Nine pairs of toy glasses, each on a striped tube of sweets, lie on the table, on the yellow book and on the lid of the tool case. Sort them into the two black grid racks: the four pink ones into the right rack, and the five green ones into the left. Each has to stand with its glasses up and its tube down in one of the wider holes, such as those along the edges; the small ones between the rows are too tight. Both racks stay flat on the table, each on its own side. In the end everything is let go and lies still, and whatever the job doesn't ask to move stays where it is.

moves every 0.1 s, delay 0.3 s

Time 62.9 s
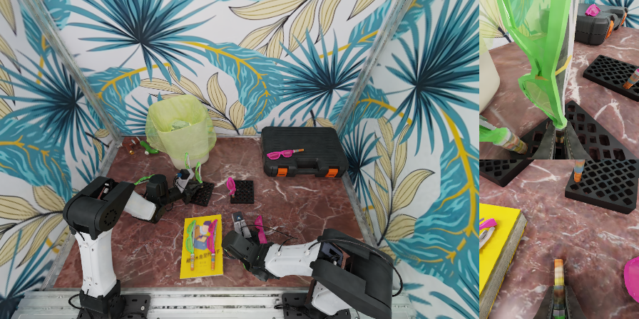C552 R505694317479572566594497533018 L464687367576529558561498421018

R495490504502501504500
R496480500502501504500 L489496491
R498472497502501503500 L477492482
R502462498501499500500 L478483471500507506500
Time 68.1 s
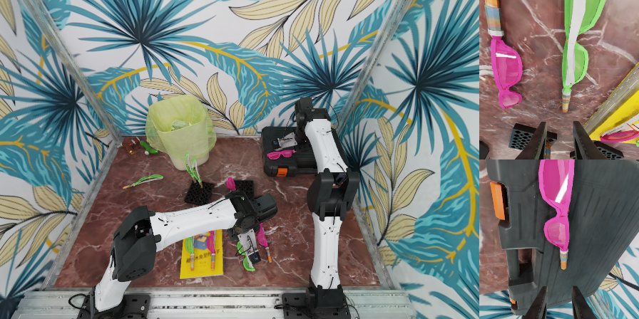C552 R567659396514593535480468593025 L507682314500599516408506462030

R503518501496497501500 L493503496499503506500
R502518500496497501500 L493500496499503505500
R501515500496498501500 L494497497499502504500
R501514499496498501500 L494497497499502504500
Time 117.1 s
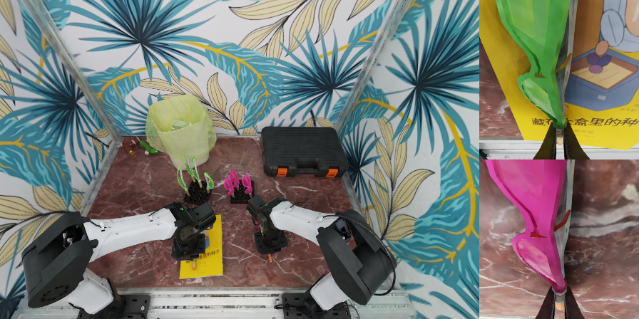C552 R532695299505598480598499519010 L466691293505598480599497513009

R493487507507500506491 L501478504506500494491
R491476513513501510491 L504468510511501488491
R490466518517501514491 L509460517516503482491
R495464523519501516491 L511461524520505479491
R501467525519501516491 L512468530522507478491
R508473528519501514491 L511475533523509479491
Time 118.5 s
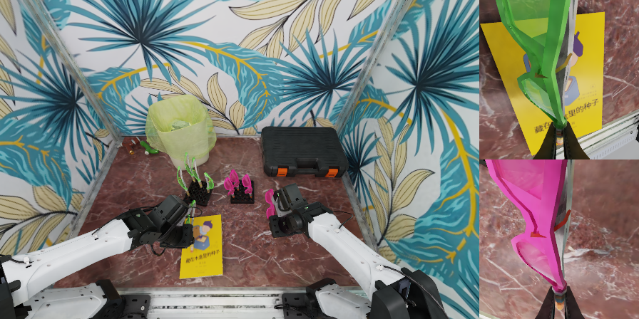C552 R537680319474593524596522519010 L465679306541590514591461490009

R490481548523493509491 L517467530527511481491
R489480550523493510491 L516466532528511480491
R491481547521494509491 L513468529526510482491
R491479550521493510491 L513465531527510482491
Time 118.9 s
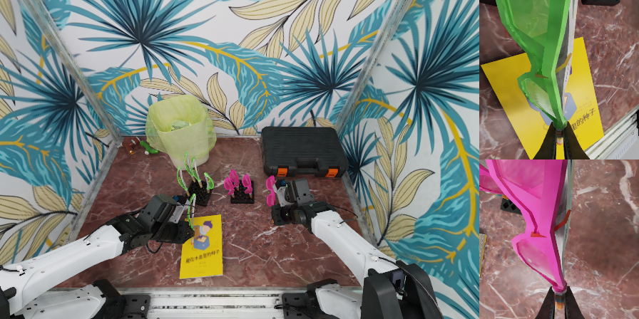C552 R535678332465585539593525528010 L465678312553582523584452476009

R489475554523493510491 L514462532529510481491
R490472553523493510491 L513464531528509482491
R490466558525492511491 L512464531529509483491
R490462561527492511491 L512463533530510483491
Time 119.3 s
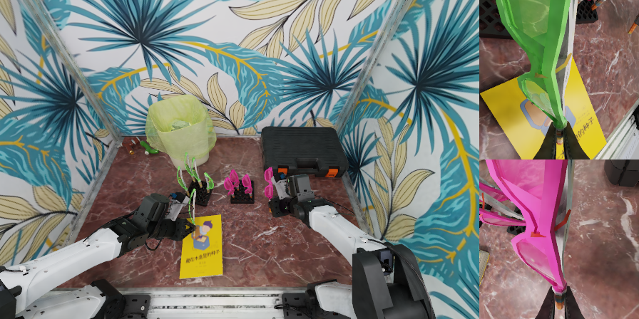C552 R534680342457578546589529534010 L465677317563571530577447464009

R492463558525492511491 L510463531529509484491
R492464556526491511491 L508462532531510484491
R494464557526490511491 L506460532533510484491
R495466551524491509491 L505461529531509485491
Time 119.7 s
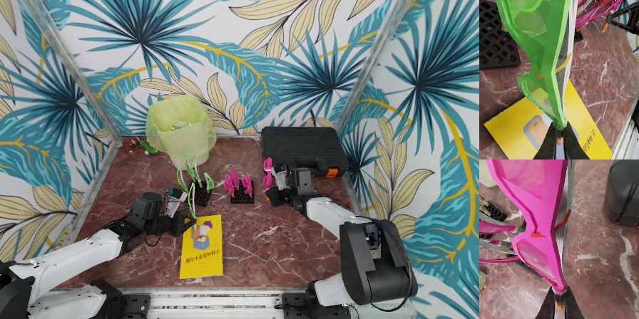C552 R533678354450569552586531541010 L466677322570561536571445455009

R493467549525488509491 L503461531535510487491
R491467548527486509491 L500460534539511489491
R479472537526482507491 L497466541540509496491
R470476522525480504491 L495470543540507503491
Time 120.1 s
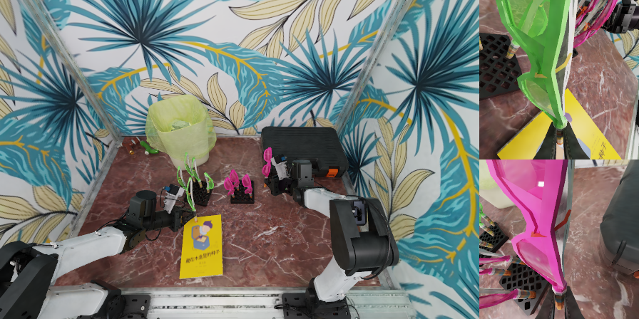C552 R531677368440555558579532552010 L465676329578547541562447443009

R474474511521483502491 L500466534534506504491
R474477503518485500491 L500467533530505506491
R477481499515488499491 L499472529525503507491
R479486497512490498491 L497480528520501508491
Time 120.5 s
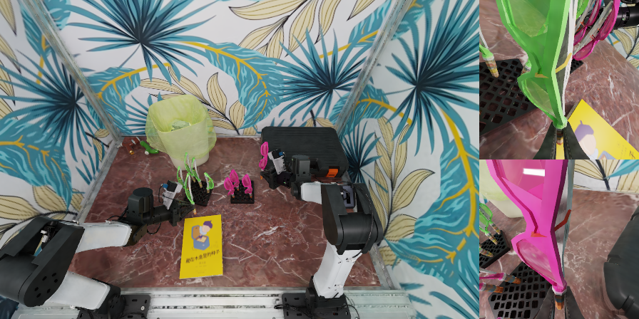C552 R527677375430545556570529565010 L462678337580541545560458432009

R481489496510491498491 L496485526516500508491
R487491497509493499491 L496485523514500507491
R493494499507495499491 L496485521513499505491
R496496501506496500491 L495485519513499503491
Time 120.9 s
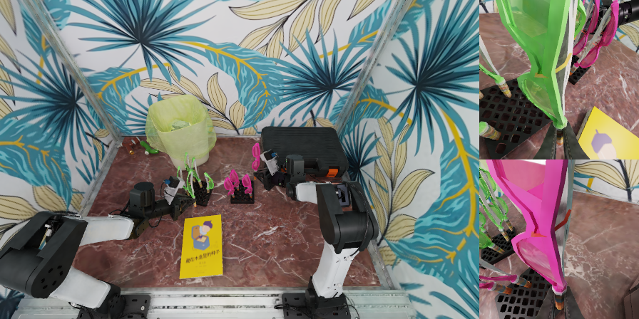C552 R519676373425542551563522575010 L462677343578542547560472425009

R497498502506497500491 L495485519513500502491
R497499502505497501491 L496484520513500501491
R497498502506497501491 L497482521513500501491
R497496502506496501491 L497481521513500500491
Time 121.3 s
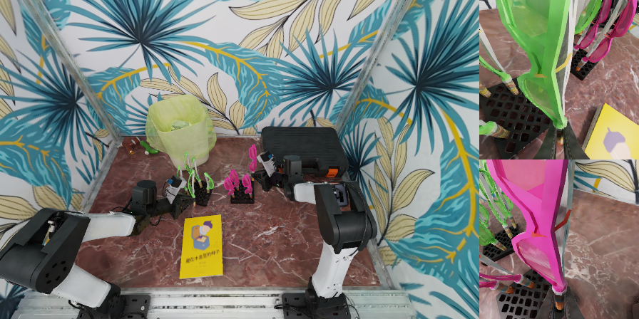C552 R518677372424543549561520576010 L461680344575546548562476425009

R497494502506497501491 L498478521514500500491
R497491503506497501491 L499476519513500499491
R498490503506497501491 L500474518514500499491
R498490503506497501491 L501473518514500498491
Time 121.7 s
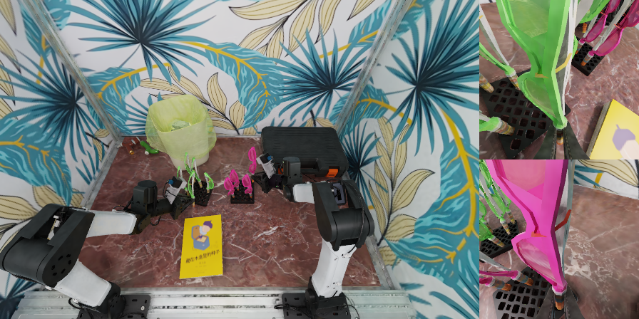C552 R518680372424544548561520577010 L459683345574548548563477425009

R497490503506497501491 L501474518513500498491
R498491504505498501491 L501473518513501498491
R499492503504499501491 L500476516512500498491
R499494503503500501491 L501480511510501499491
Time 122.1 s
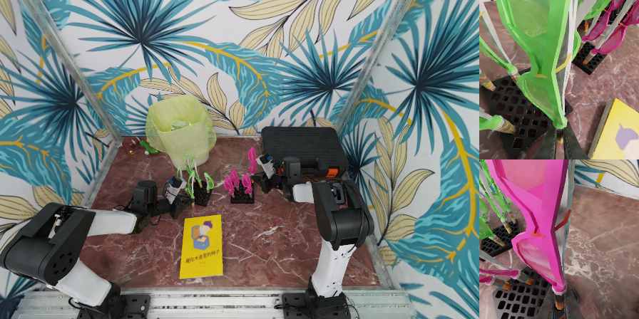C552 R518679372424543548560519578010 L459683345574547548563478425009

R500495503 L501487504506501499491
R500497502 L501491502504501499491
L501493501
L501495500
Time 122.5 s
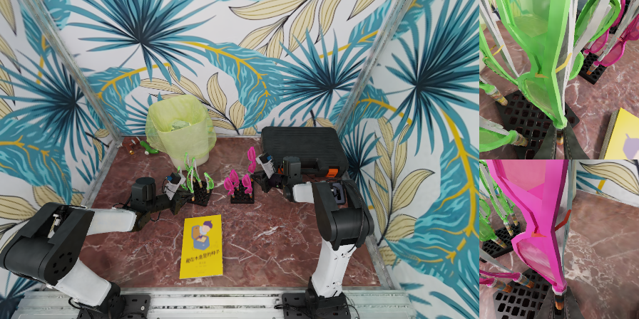C552 R517678372423540549558516579010 L459678349574543552563484424009

L501497499
hold
hold
hold
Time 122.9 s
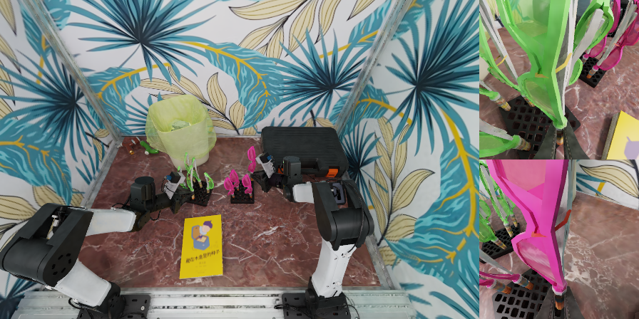C552 R517677373422540549558516580010 L459676350574541553562486423009

L500502499
L500502499
hold
hold
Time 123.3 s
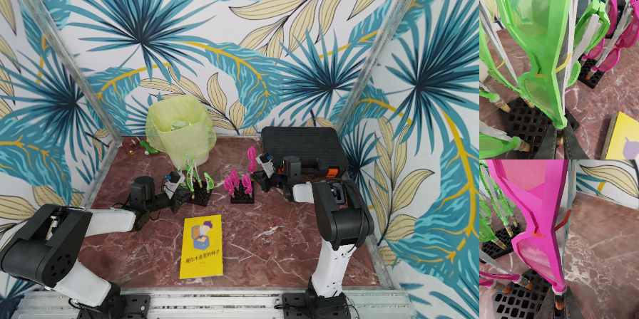C552 R517677373422540549559517579010 L460676350575540553562486423009

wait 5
R500504501502500500491 L501507500
R499509501503499500491 L502512501499500502491
R499513501 L502515501
R499519499 L502516501
R499518497 L501513501
R499517496 L501512501
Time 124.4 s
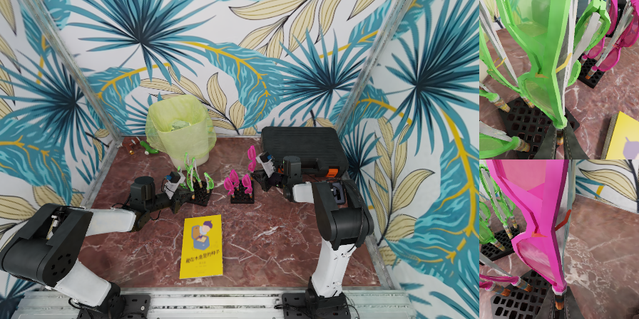C552 R517677373422539550559515580010 L460677350575541552562485423009

R499517496 L501513501
R499516495 L501512500
R500517494 L500513499
R501516494 L499513499
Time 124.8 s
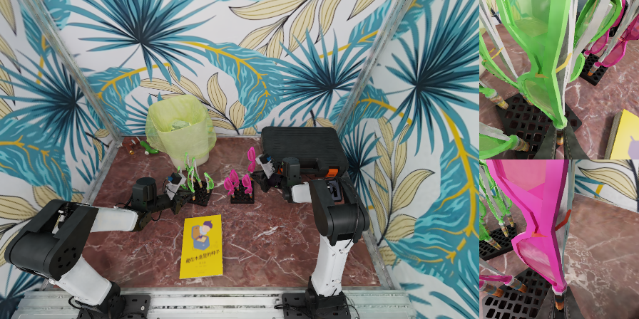C552 R517680374422538550558514580010 L460679350575541552562485423009

R501515494 L499513498
R501514494 L500512497
R501513494 L500510497
R501512494 L500509497
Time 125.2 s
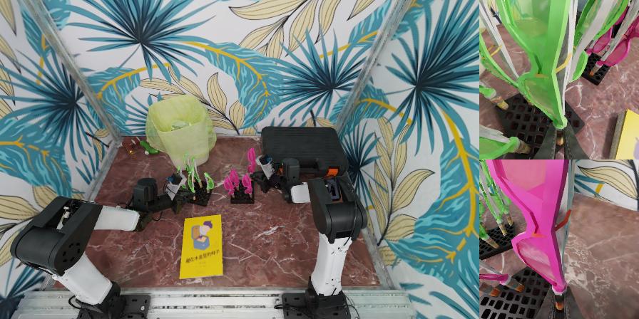C552 R517681375422537551558513580010 L460681351575541552562485423009

R501512494 L499510496
R501512493 L499510496
R501511494 L500509496
R500506496 L500506498
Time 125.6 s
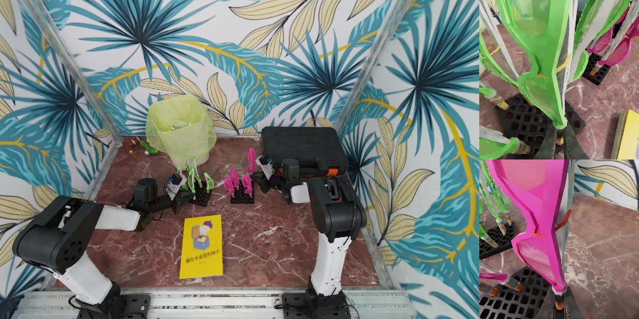C552 R517682375422537550558514580010 L460681351575540553562486423009

R500502499 L499502500
hold
hold
hold
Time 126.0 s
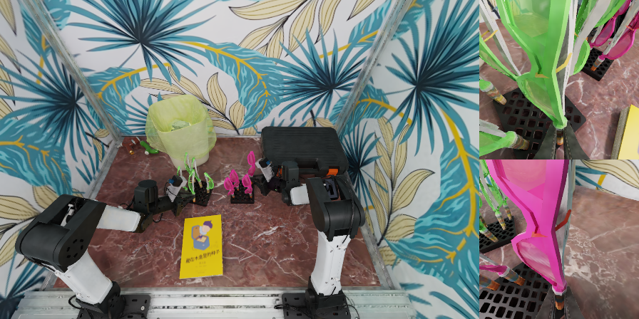C552 R517685373422539549558515580010 L459683350574542552562486423009

hold
hold
R499502500 L501503499
R499505500 L502506499
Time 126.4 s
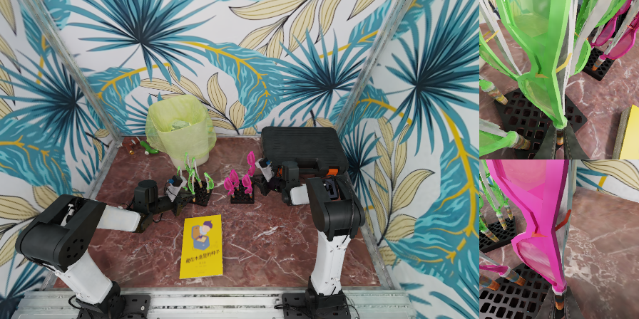C552 R517685373422539549558515580010 L459683350574542553563486423009

R499505501 L502506500
R500505502 L501505502
R500505503 L501504502
R500505503 L501504503
R500505504500501500491 L501504503499500500491
R501505504 L501504503500500500491
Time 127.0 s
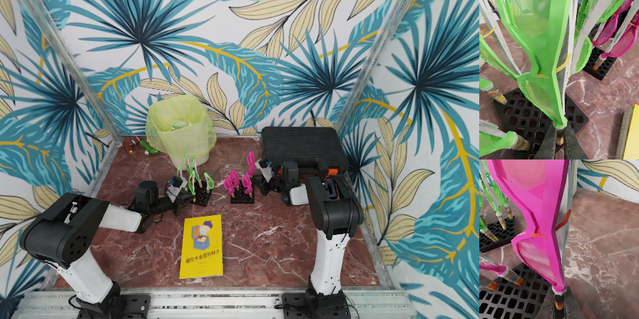C552 R517685373421538549557514581010 L459684351574541553562487423009

R501506503504502500491 L501505502503500499491
R501507502506502500491 L500506501506500498491
R502509499510502501491 L499508498510499498491
R502506499514502501491 L498510494512499497491
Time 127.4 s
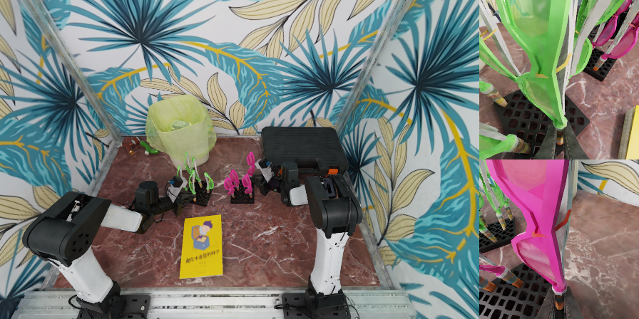C552 R517685374421536550557512581010 L460684351575539554562488422009

R501500501514502501491 L498511494509499498491
R501501502509502501491 L498510495504499499491
R502501502504502500491 L499510497
R502501502 L499511497496499501491
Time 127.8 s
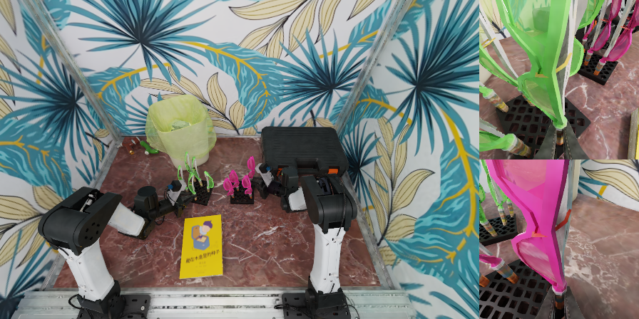C552 R517688373420530553556505582010 L460684351576528558561498421009

R502501502 L499511497495499501491
R502501502 L499511497495499501491
R501501502 L499511497495499501491
R501501502 L499511497495499501491
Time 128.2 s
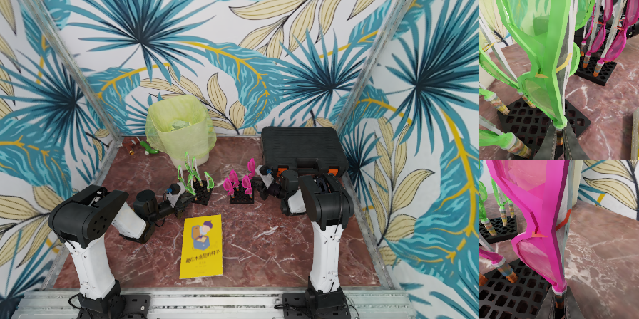C552 R517688373420526554556501583010 L460684351577524559561501421009

L499511497495499501491
L499510498495499501491
L499510498495499501491
L498510498495499501491
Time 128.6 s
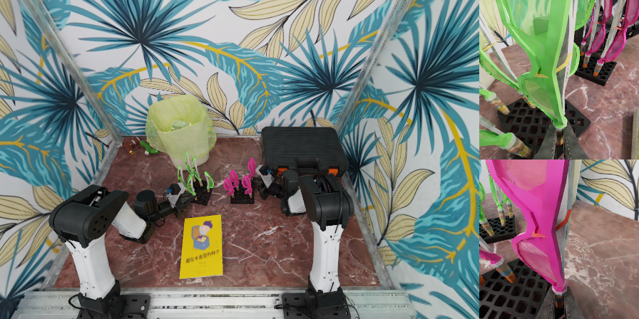C552 R517688373421526555557500582010 L460684351577524560561501421009

L498508497495499501491
L499505498495499501491
L499500498496499501491
L498496498496499501491
L499491498496500501491
L499483499
L501476503499501499491
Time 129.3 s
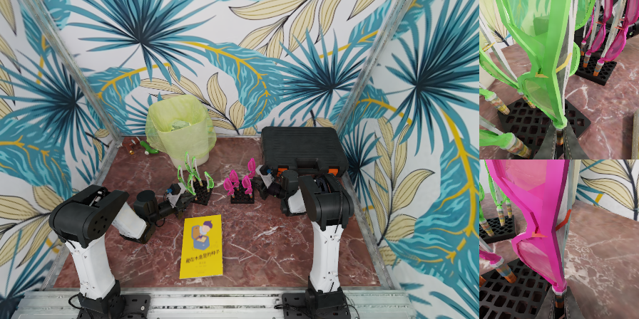C552 R517688373421526555557500582010 L460686350576527560562500422009

L502477505498501500491
L502478507496502500491
L503479509495502500491
L503481509496502500491
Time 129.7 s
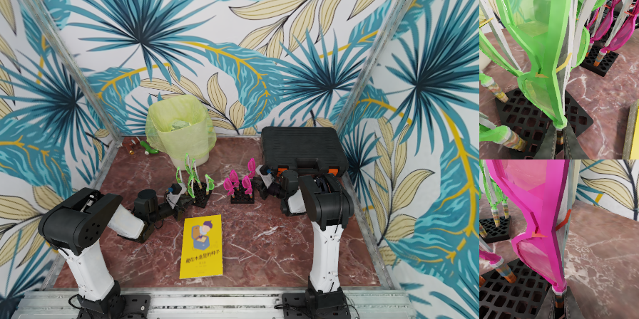C552 R517688373421526555557500582010 L459687349574535558563494423009

L503485507496502499491
L502489505498502499491
L502492504
L503494503501502498491
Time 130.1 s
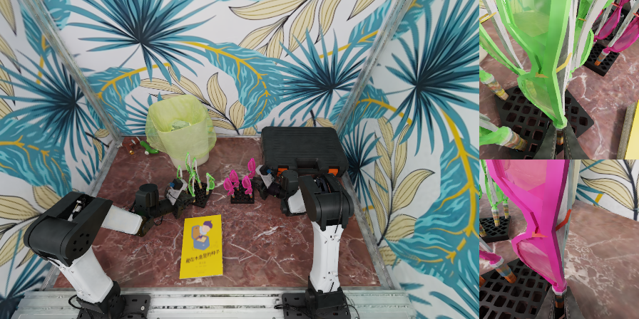C552 R517688373421526555557500582010 L459686350573543554564487424009

L504495502502502498491
L503495503502502498491
L502494503502502498491
L502493503502501498491
